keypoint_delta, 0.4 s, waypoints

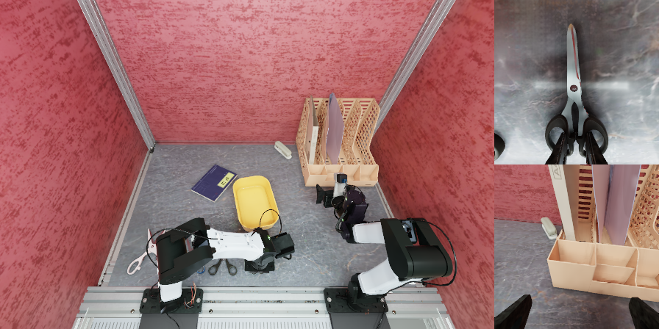R 346 773 519, -10 28 95, 99 -3 11, 92. L 47 877 234, -2 100 6, 100 2 1, 20. Camera 892, 1 78 63, 100 -1 0

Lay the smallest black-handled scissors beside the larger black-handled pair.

R500500500 L501499500510501500489500500
